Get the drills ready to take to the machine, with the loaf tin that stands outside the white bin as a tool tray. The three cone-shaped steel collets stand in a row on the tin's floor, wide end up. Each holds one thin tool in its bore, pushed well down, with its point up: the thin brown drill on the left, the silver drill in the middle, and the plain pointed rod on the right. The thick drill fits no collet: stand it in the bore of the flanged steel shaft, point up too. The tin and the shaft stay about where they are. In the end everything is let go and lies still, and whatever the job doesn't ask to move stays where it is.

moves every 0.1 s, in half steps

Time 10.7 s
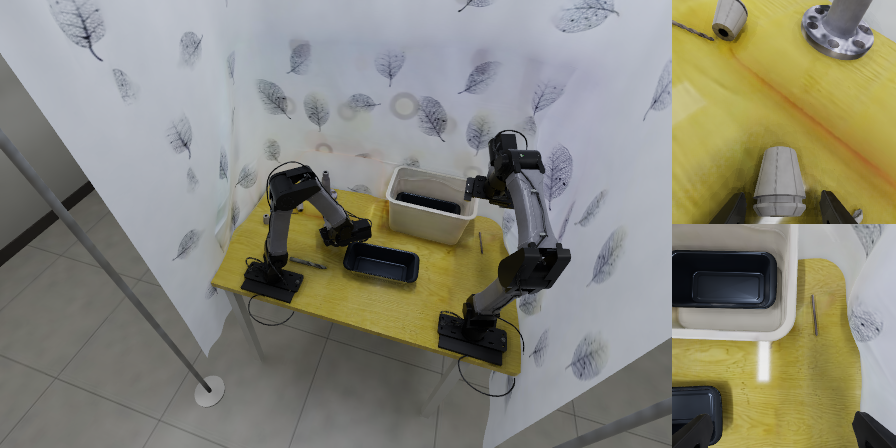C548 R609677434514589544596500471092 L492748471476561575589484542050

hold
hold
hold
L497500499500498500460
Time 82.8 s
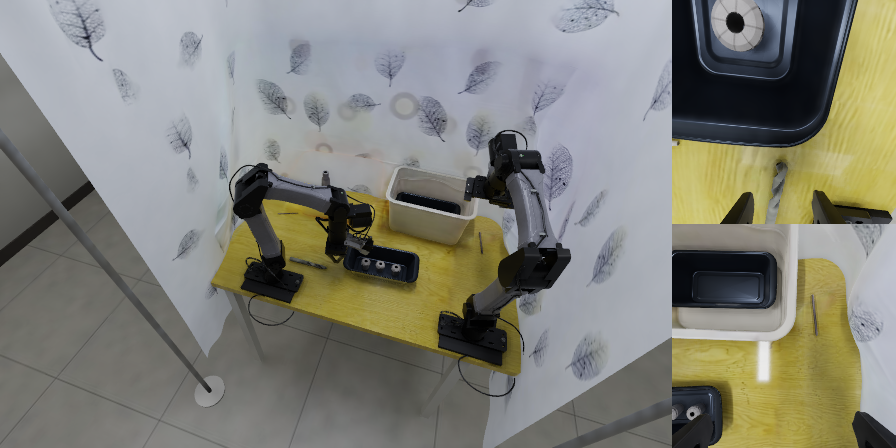C548 R609677434514589544596500471092 L498733424499600500484500401039

L455520511501532494500
L469518510502524492500
L477516509502516492500
L481518507503510493500
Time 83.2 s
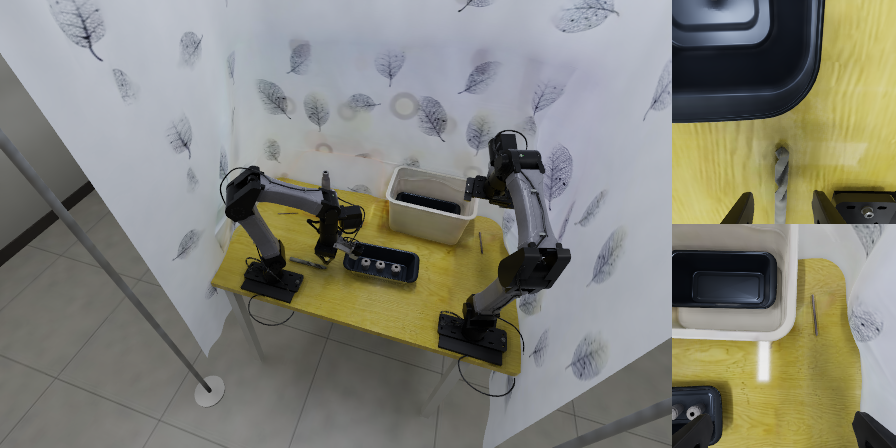C548 R609677434514589544596500471092 L491736425497600500472499404039

L484514508501506494500
L488514507502504492500
L489512509502502492500
L488512507502502492500
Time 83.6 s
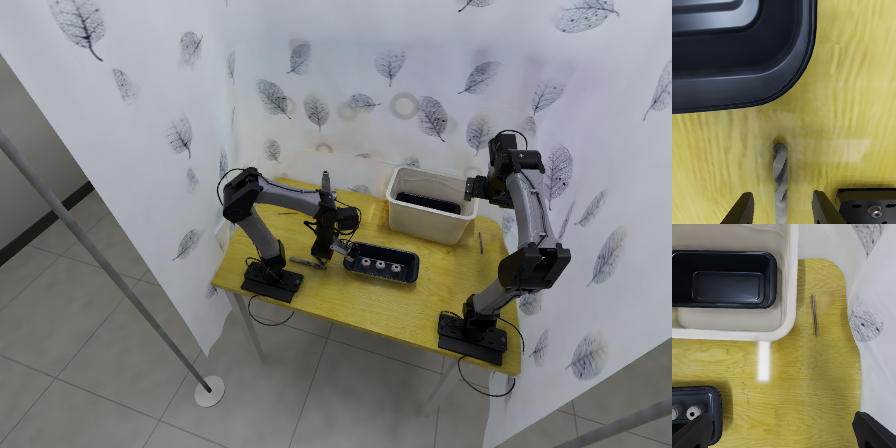C548 R609677434514589544596500471092 L489738426497600500469499405039

L488512507503502493500
L490510506501500494500
L494506506503500493500
L499504506502500492500
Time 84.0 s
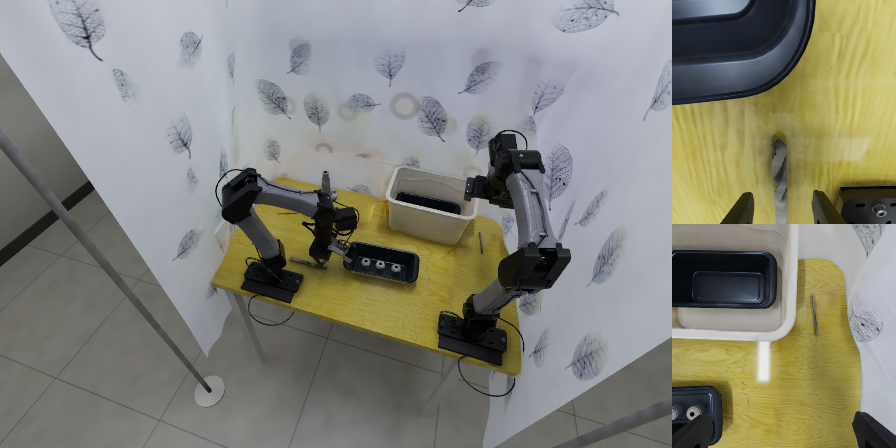C548 R609677434514589544596500471092 L487739426496600499468498405039

L500504504502498492500
L500504504502498492500
L500504504503498493500
L499502503
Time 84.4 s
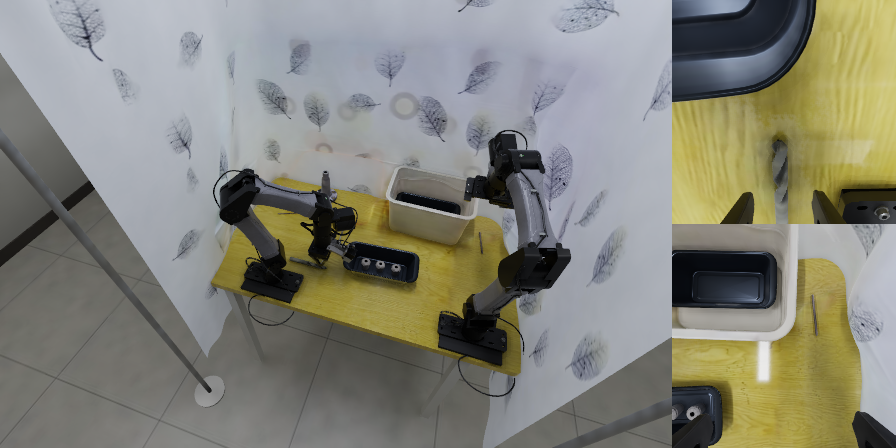C548 R609677434514589544596500471092 L487740426498600500468499405039

hold
hold
hold
hold
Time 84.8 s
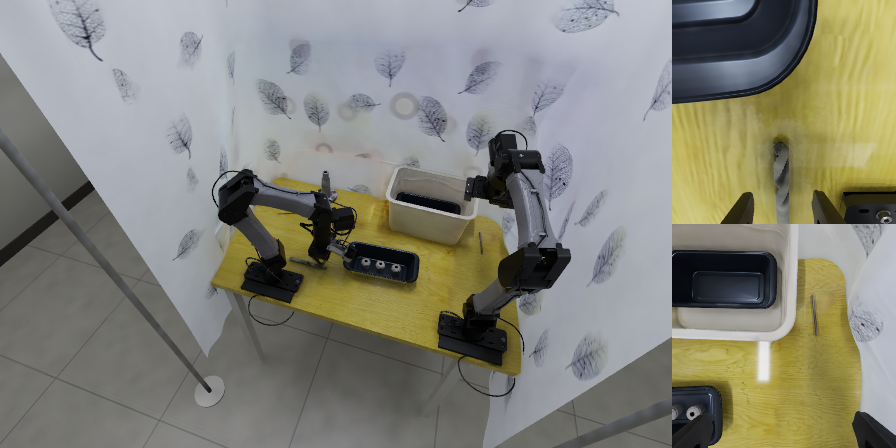C548 R609677434514589544596500471092 L487740426500600500468500405039

hold
L502514503499498498500
L508526505501498497500
L508538505
L509538504
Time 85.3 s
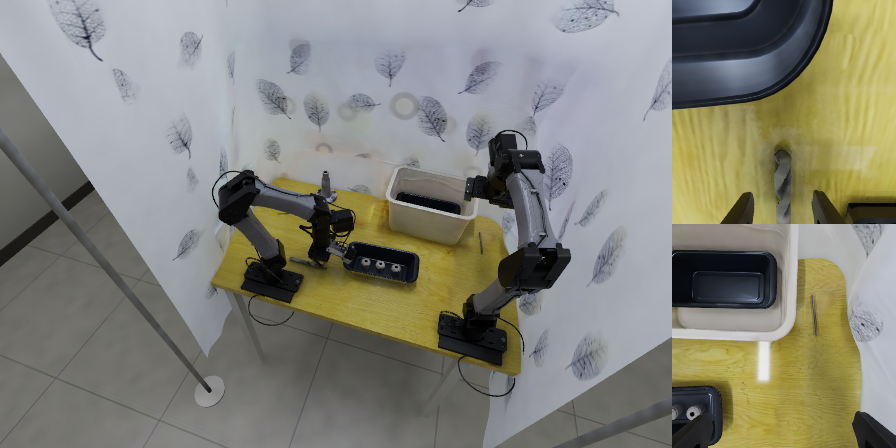C548 R609677434514589544596500471092 L487743426501600500469501405039

L508536505
L507524503
L507520503
L503520501
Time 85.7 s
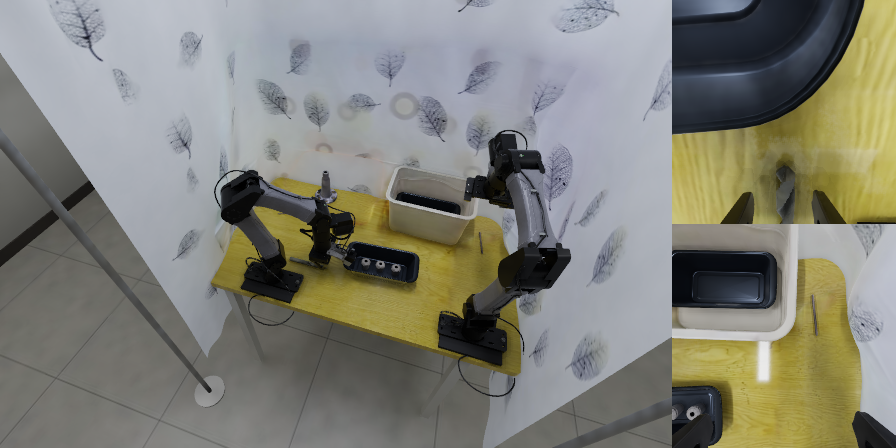C548 R609677434514589544596500471092 L488747427502600501469501405039

L497524499
L496524498499500506500
L497524499
L497520499
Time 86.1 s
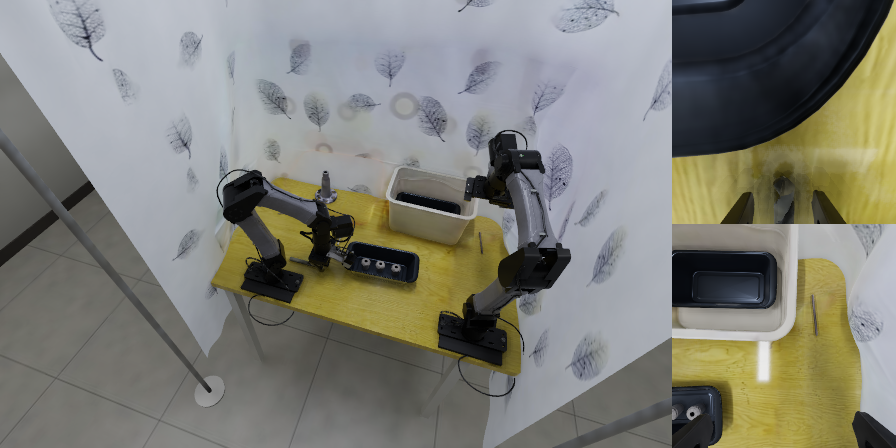C548 R609677434514589544596500471092 L487750427501600501469501405039

L497514499
L500510500
L500508500
L499508498
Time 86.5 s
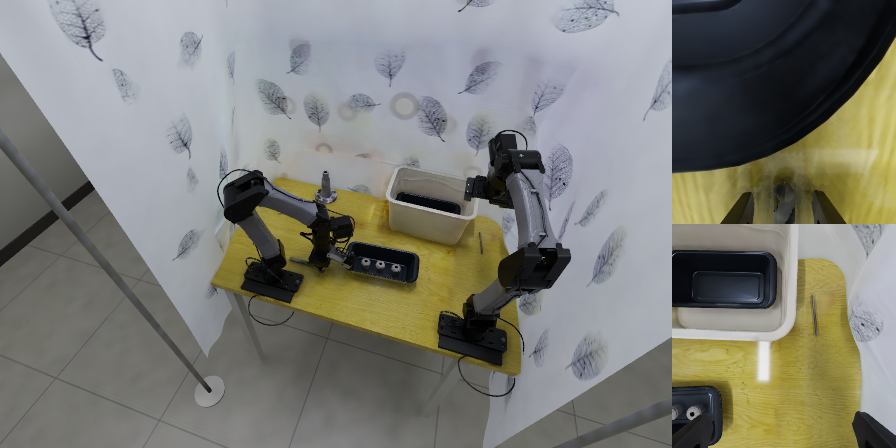C548 R609677434514589544596500471092 L488750427502600501469501405039

L497506499
L497506499
hold
hold
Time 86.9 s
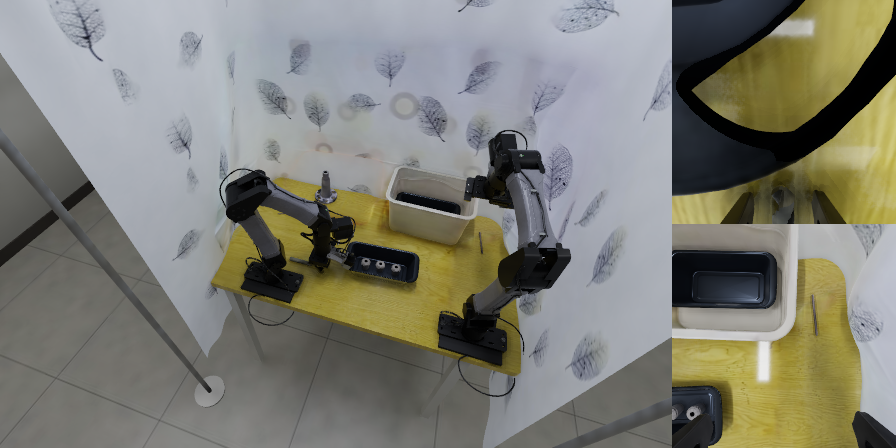C548 R609677434514589544596500471092 L487751427500600500469500405039

hold
hold
L500500500498500501461
L500500500498500501461
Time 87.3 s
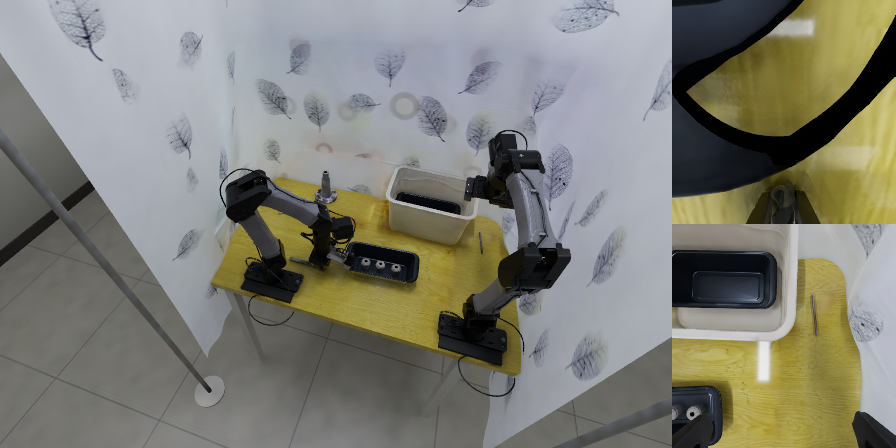C548 R609677434514589544596500471092 L487751427500600500469500405016

L500498500498500501484
L500498500500500500487
L500498500501500502487
L498498501501500502486
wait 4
R498500504504494502500 L499488503499500498490
R495500508507488503500 L499476506500498496490
R487500517513476506500 L500454523499496484490
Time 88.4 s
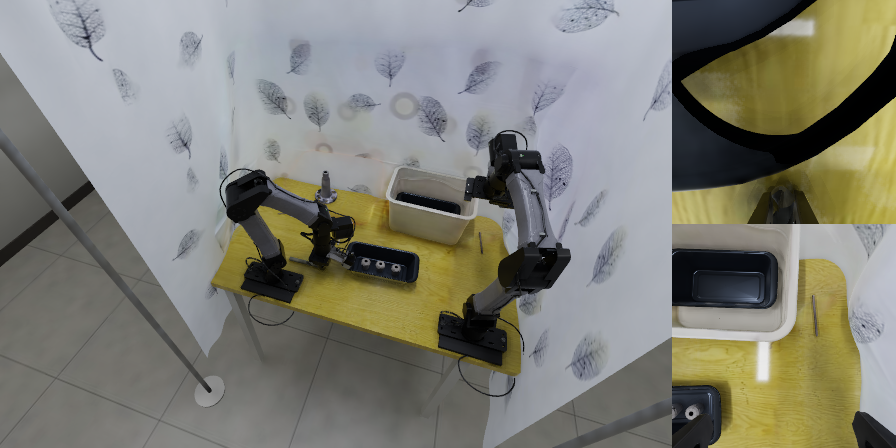C548 R609678434512589544596500473092 L487751428500600500471500404015

R481500523519470507500 L504432540501496471490
R478494525521468508500 L508426544502498466490
R474488530524464509500 L514424545502502461490
R473488536524462509500 L516428544499506461490
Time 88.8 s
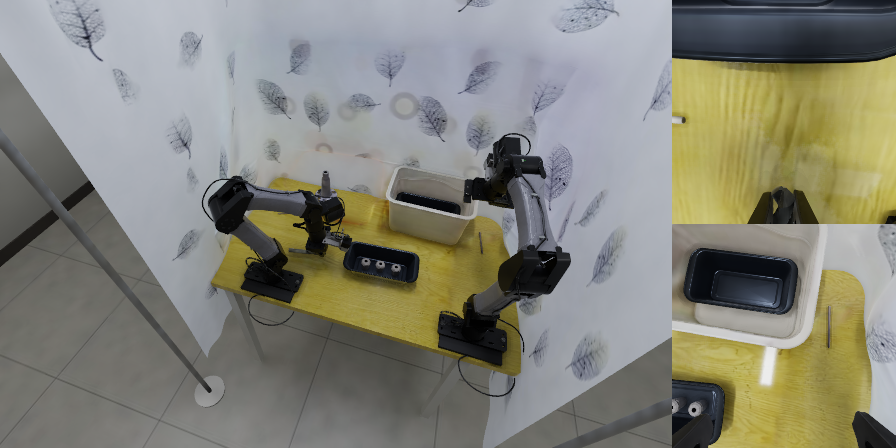C548 R607679437503587550599504486092 L486742437515599504479507402015

R473490533524464509500 L518436541499506463490
R472490534524462509500 L525430544503506458490
R469486533527460509500 L531428547502506454490
R471484530527464509500 L529432543504504457490
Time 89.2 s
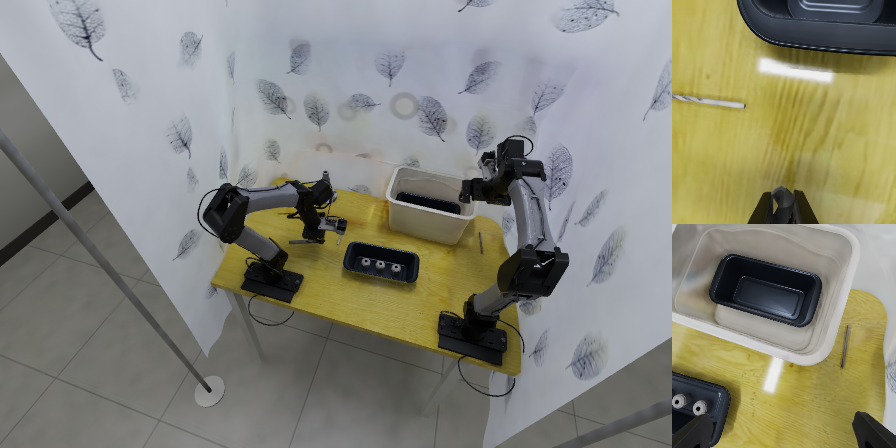C548 R605680440492583555600509502092 L486735446529596504486509401015

R469484531527462509500 L532426548507502454490
R469486531529462508500 L534422554510502452490
R470486528527464509500 L533422557511500453490
R470488528527462509500 L534416563515500451490
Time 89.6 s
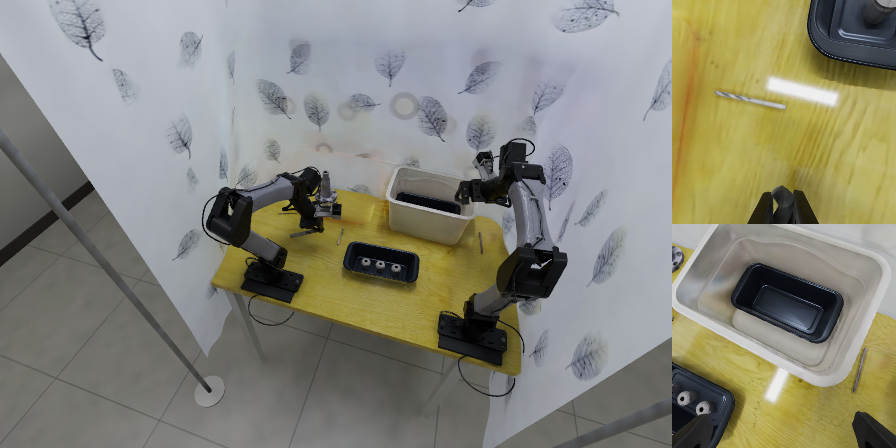C548 R602681444480578559598512517092 L486729454542591507495510401015

R470484528530460510500 L536414567515498448490
R472486527529462508500 L536418570516498450490
R470488528527462509500 L537414576519498451490
R470488528527460509500 L538408577521498450490
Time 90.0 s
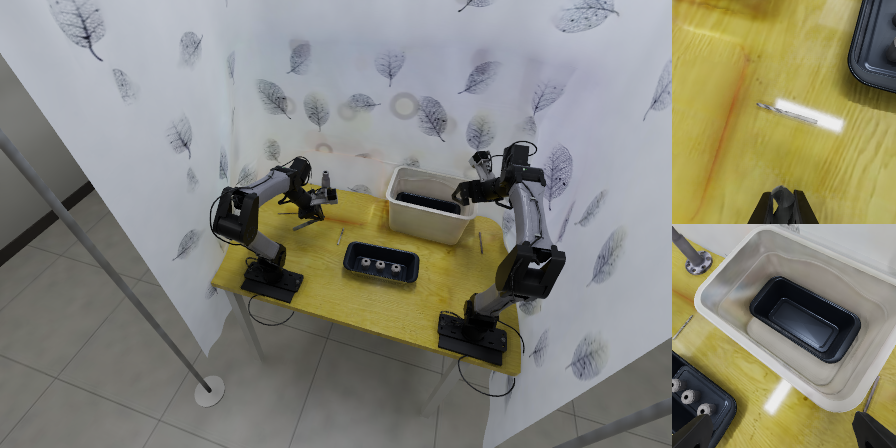C548 R599680447469572562594513532092 L487722463554583511505510401015

R472492527525462510500 L537408578522498451490
R471498530523462511500 L534404582523496450490
R472504531523460511500 L533400583524496448490
R472504531521462511500 L529400581523496450490
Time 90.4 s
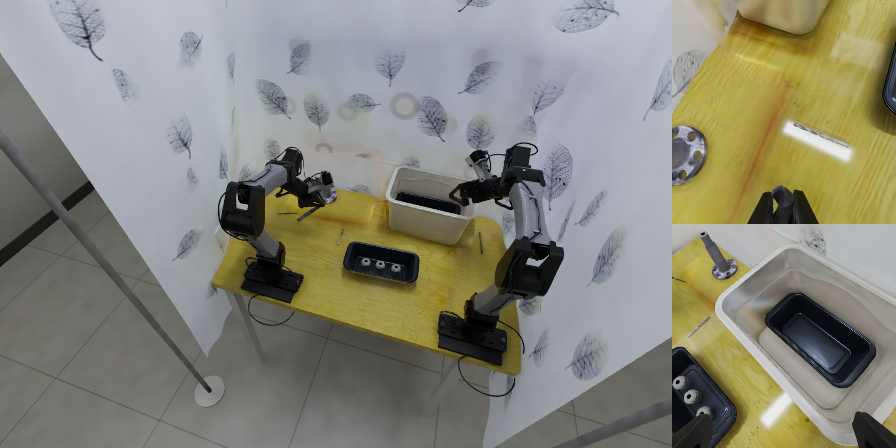C548 R597681450457565562587513547092 L487715474566573519515512402015

R473502528523462511500 L528396584522494449490
R472502527523460511500 L529390585524494448490
R473502524522462512500 L527392582525494449490
R473502524522460512500 L525386583525494449490
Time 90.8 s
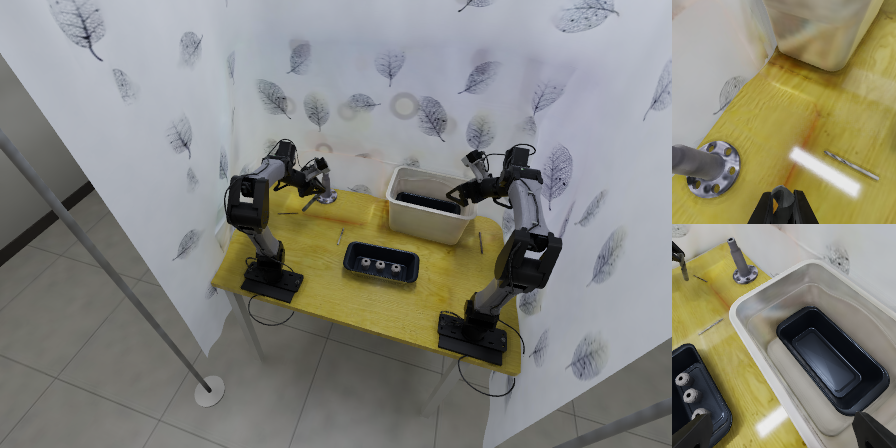C548 R594682453445559559579512561092 L488708486575561527526511404015

R471502522523460514500 L524382584528494450490
R475500520523462514500 L520380582528494450490
R475496520523462514500 L518378583529494452490
R475494520523460514500 L517372581529494452490
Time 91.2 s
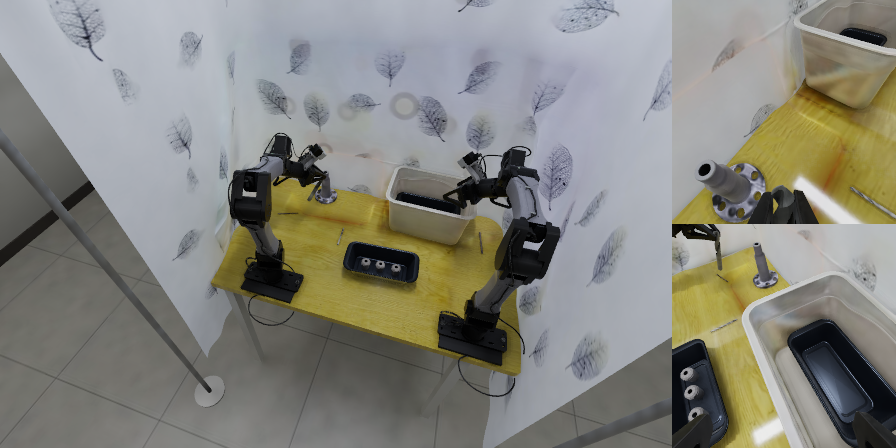C548 R592685456434554553567511573092 L488701497581547536537508407015

R475490520523462514500 L516374575530496453490
R471486518527458516500 L513374574530494453490
R466486514526454519500 L511376575530494453490
R463488513524452520500 L511382568530496458490
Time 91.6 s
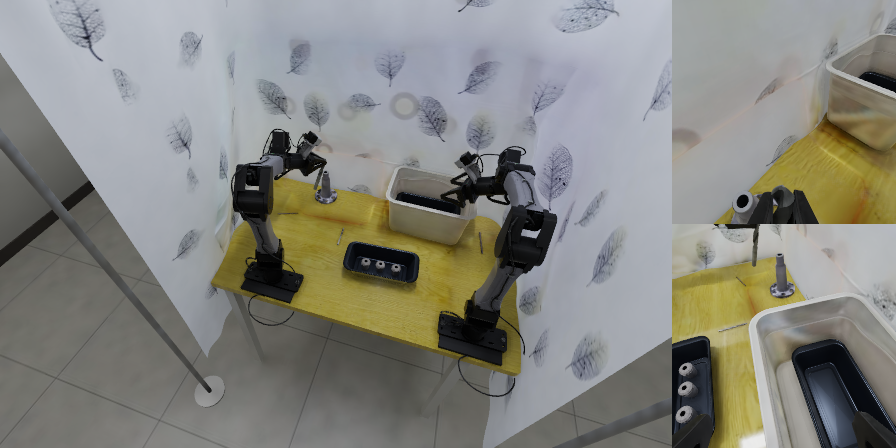C548 R589687461424546545553504585092 L489694509584532544546502411015

R461492510521450522500 L512386561531498462490
R468492513518456522500 L510386550533498466490
R473490517515462521500 L507388542534500467490
R474488507510472520500 L508396528534502475490
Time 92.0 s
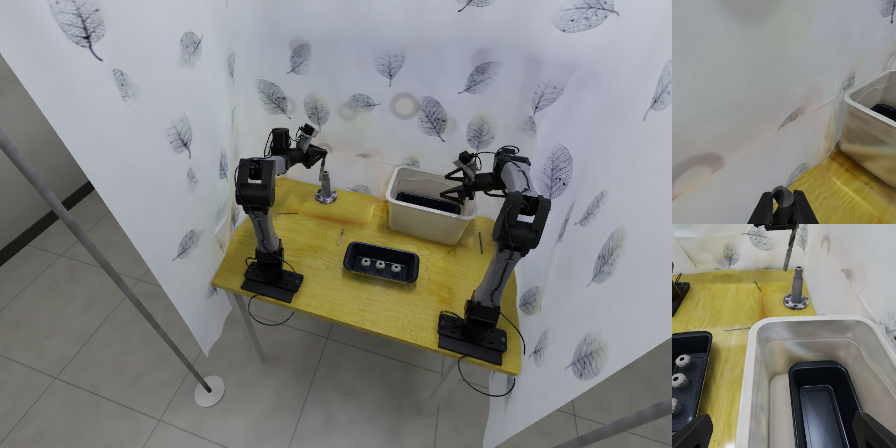C548 R588689467415540535537497593092 L489689517585520550551496414015

R475484494504482518500 L507400524535502476490
R476482484499488517500 L507404519534502479490
R478480488498492515500 L509408518534500479490
R482482490498492515500 L507420512532502483490
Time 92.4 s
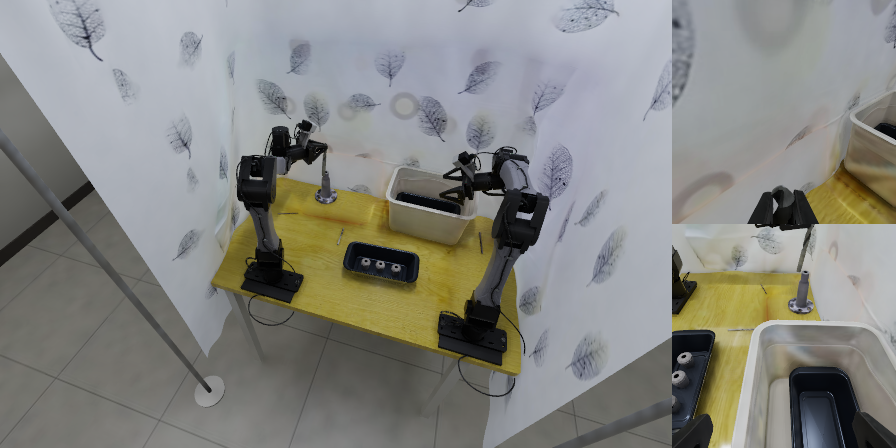C548 R587689467414539532533495594092 L489686521585512552553494415015

R482482490498494515500 L507432507529502487490
R484486493497494514500 L508444505526500489490
R490494495495496510500 L507454503524500490490
R494498499497498507500 L507460500523500491490
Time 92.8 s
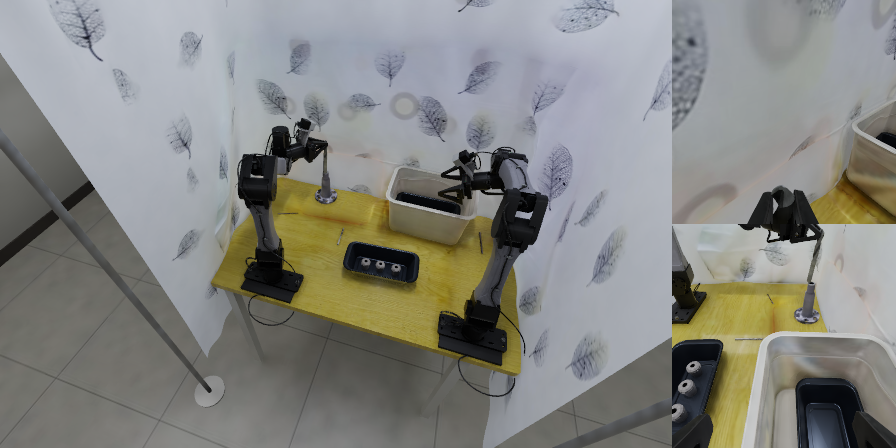C548 R585687466411534529530498595092 L490684523585507552553494415015

L506462499522500494490
L506462494520500495490
L505462492521502496490
L505464492520502497490
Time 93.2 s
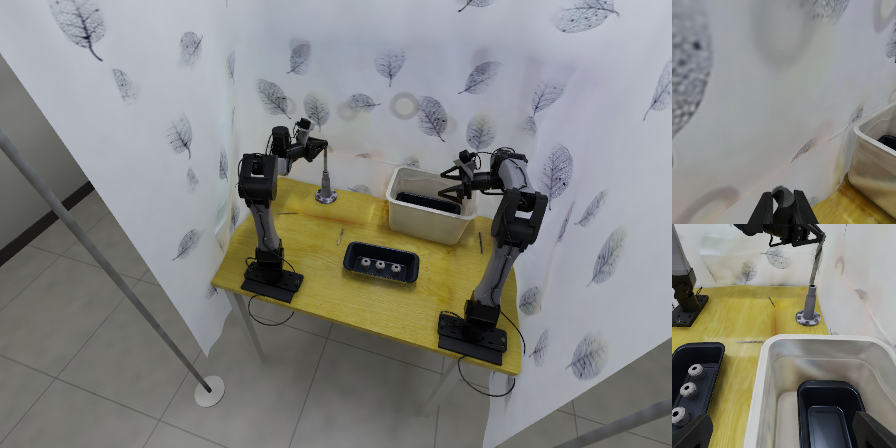C548 R585686466410533529530498595092 L490684524585506553553494415015

L505464492520502497490
L506464491520502497490
L505466492518502496490
L503470493517500497490
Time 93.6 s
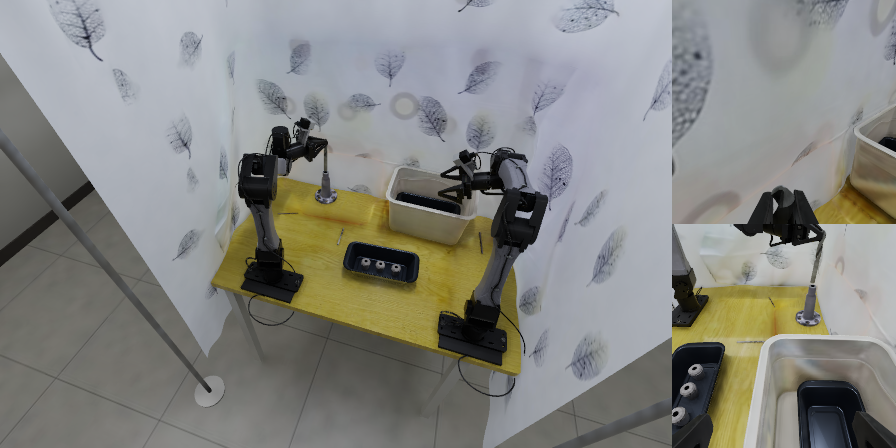C548 R585686466410533529530498595092 L490683523585504553553496415015

L501474494513500499490
L502478496511500498490
L502482496507500500490
L502486496
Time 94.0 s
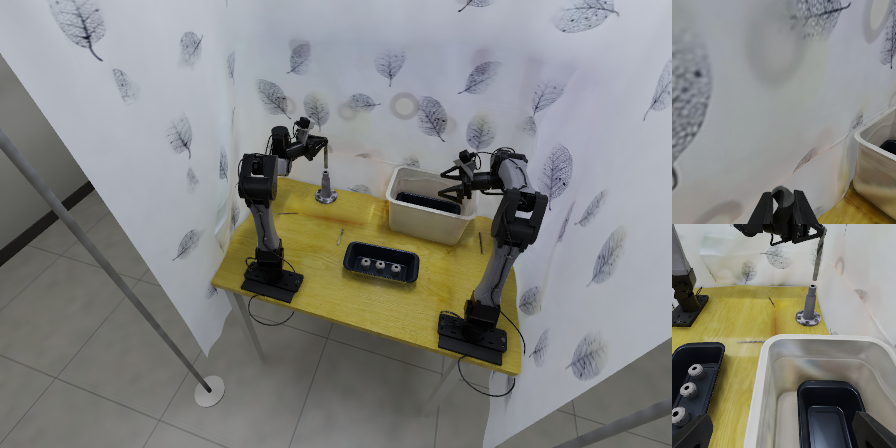C548 R585686466410533529530498595092 L490681523585501553553499415015

L501490497
L501492497
L499492498
L499492498
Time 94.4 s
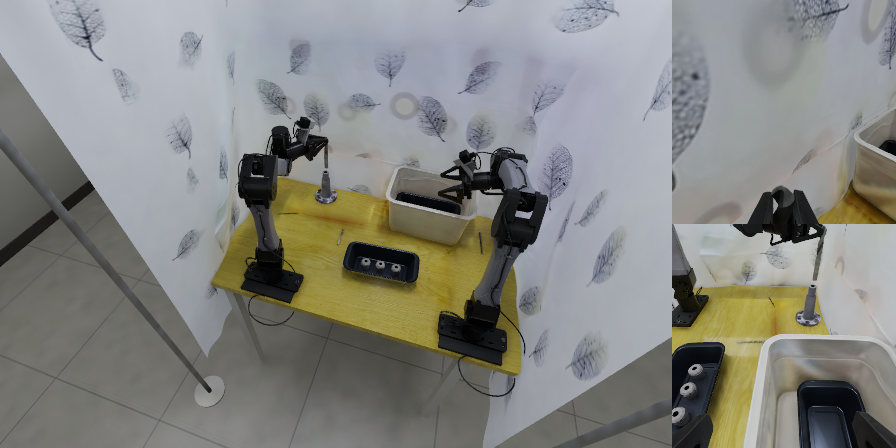C548 R585686466410533529530498595092 L490680523585501553553499415015

L499494498
hold
hold
hold
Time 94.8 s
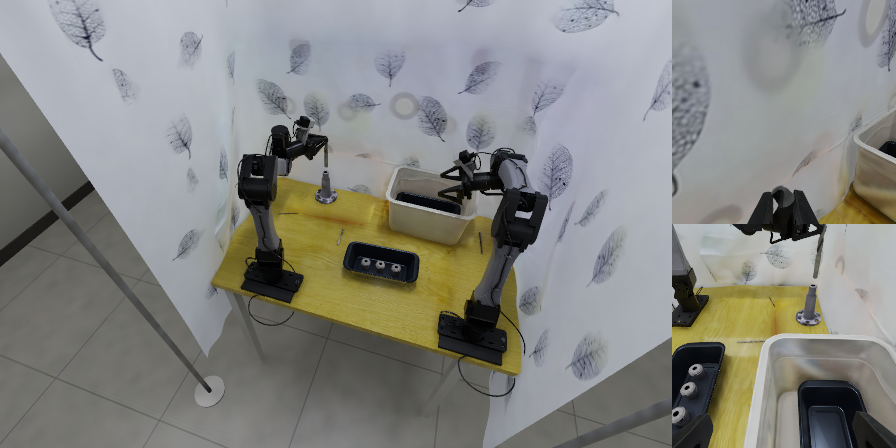C548 R585687466410533529530498595092 L490679523585500553553500415015

L499504503
L499504503
hold
hold
hold
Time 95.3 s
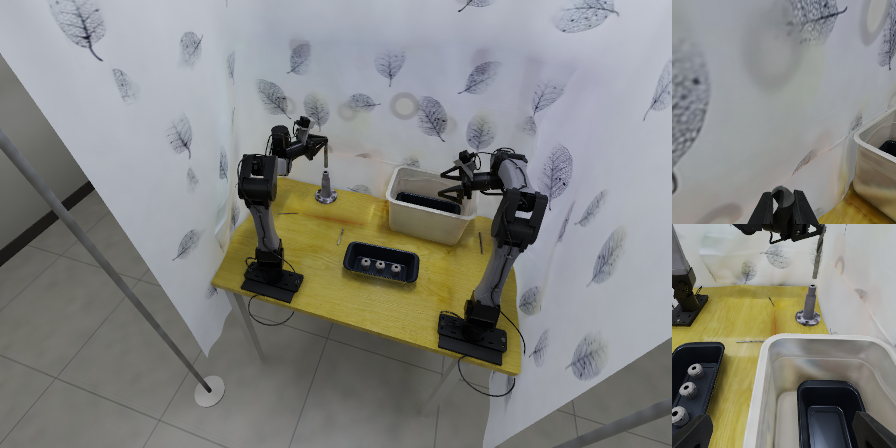C548 R585687466410533529530498595092 L490680523585501553553500415015

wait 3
L497506499
L494510499502500499490
L491516496
L492516495
L497522495
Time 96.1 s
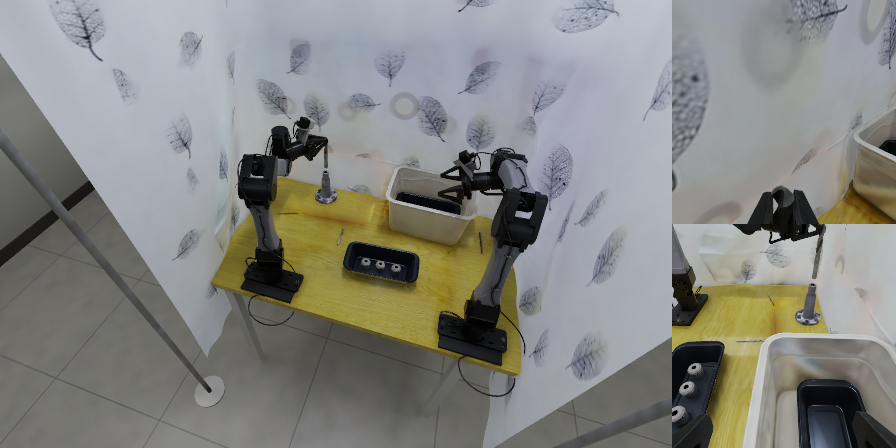C548 R585687466410533529530498595092 L490680522585501553553500415015

L497526495
L498528497
L496526498
L497522499
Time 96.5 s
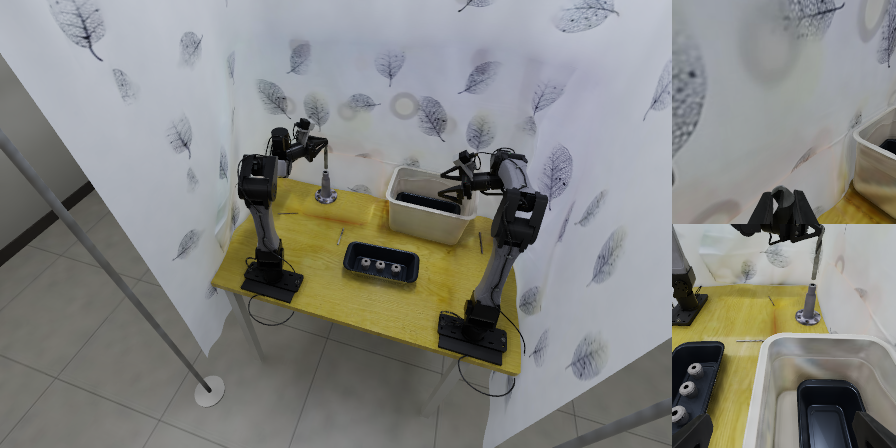C548 R585687466410533529530498595092 L490681522585500553553501415015

L497522499
L497524499
L497524499
L497524502
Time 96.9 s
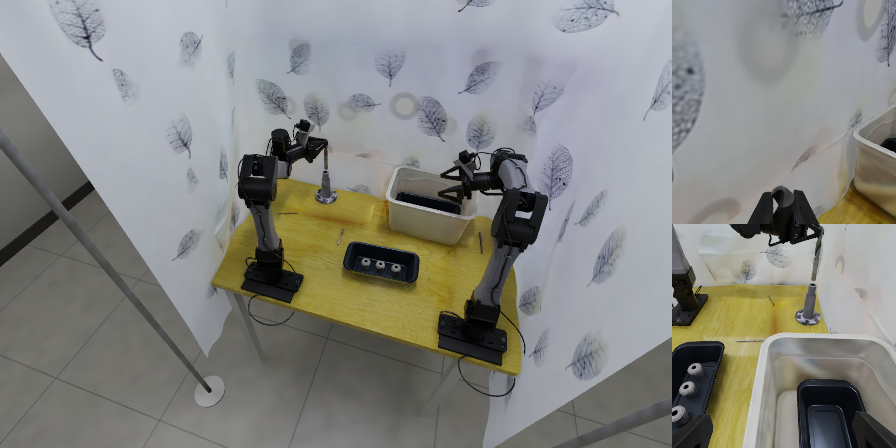C548 R585687466410533529530498595092 L490682522585500553553501415015

L497516502
L497508502
hold
hold
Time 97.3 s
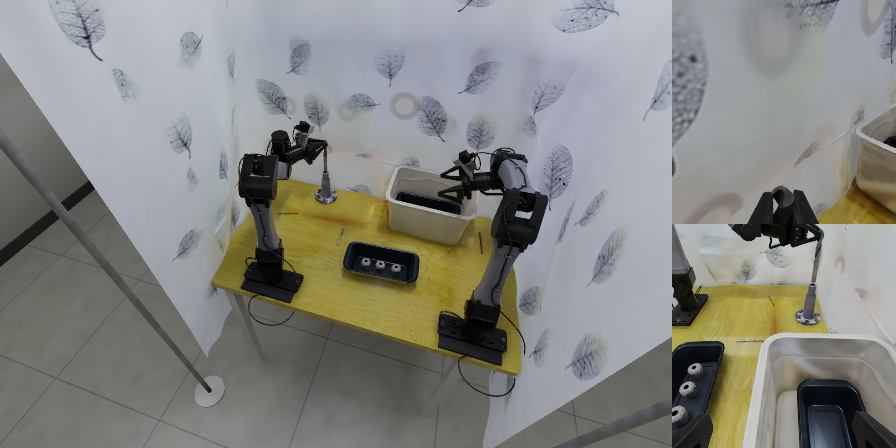C548 R585687466410533529530498595092 L489684522585500553553501415015

hold
hold
hold
hold
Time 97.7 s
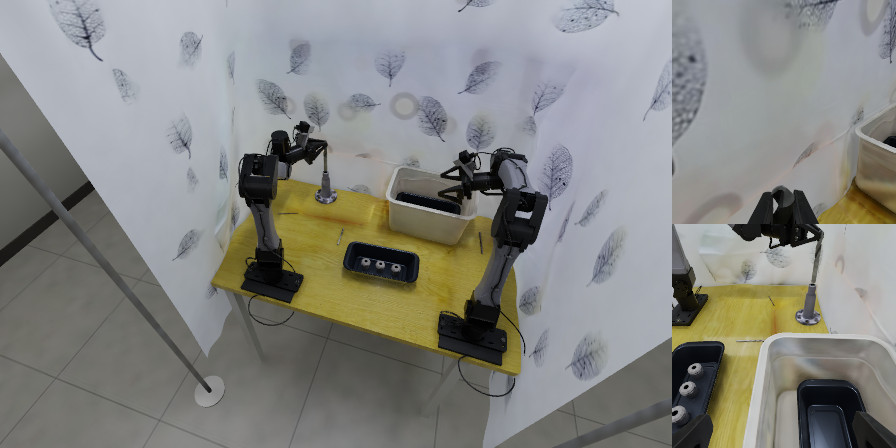C548 R585687466410533529530498595092 L489684522585500553553501415015

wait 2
L499502498
L497504499
L497510499
L500514500
L500514500
L502514499
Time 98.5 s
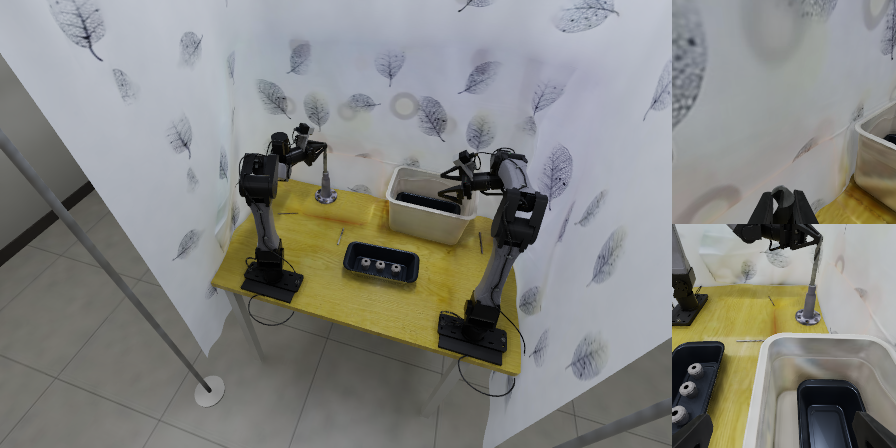C548 R585687466410533529530498595092 L489686522585501553553499415015

L502512499
L502510499
L502506499
hold
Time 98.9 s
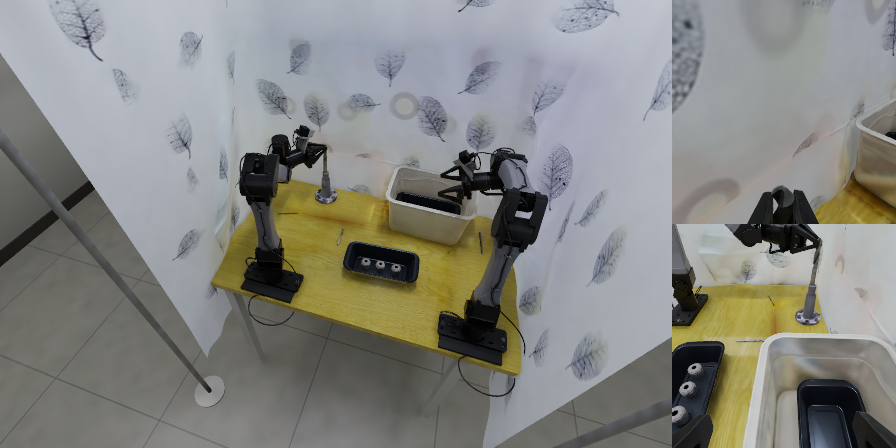C548 R585687466410533529530498595092 L489688522585501553553499415015

L502496499
L502496499
hold
hold
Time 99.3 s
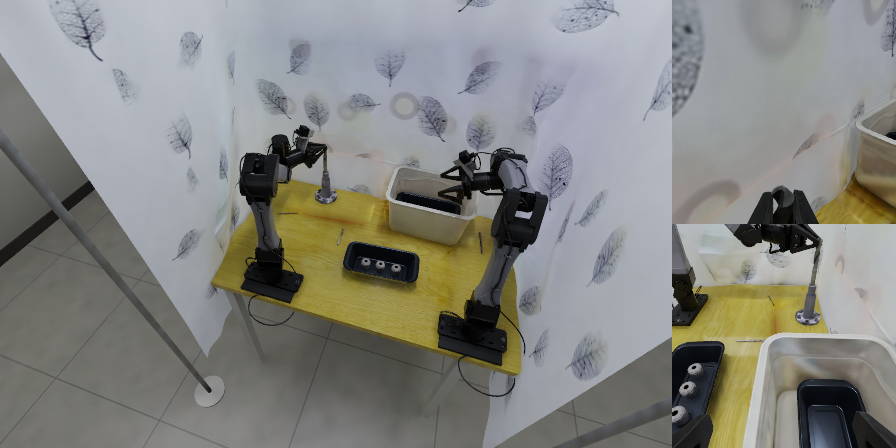C548 R585687466410533529530498595092 L489688522585500553553500415015

hold
hold
hold
L502504499503500498490
L502508499
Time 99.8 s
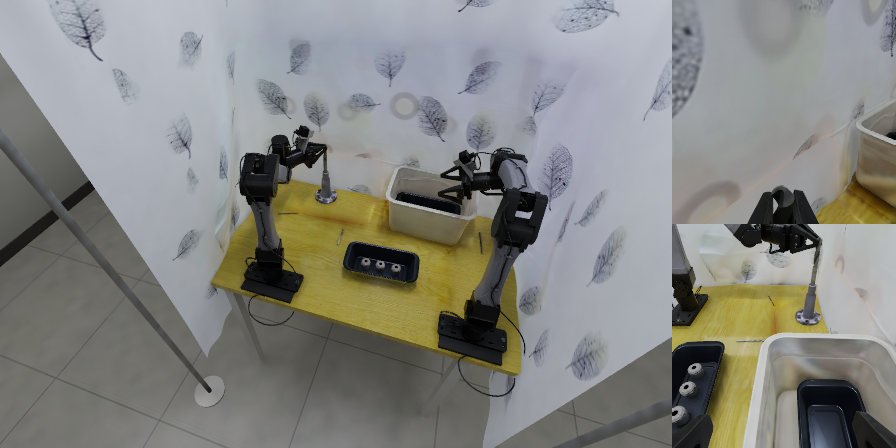C548 R585687466410533529530498595092 L489688522585499553553501415015

L500516500504500500490
L501518502
L501522502
L500528500506500499490
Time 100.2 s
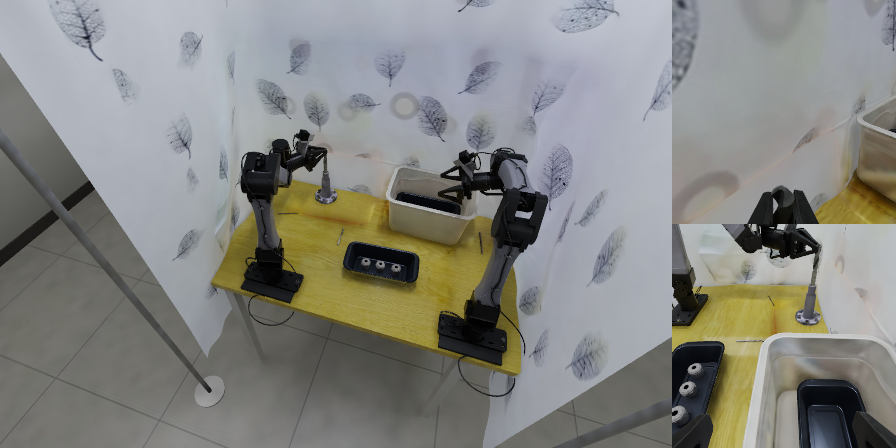C548 R585687466410533529530498595092 L489692522585499553553501415015

L500536500
L500540500
L500538500
L500534500507500500490
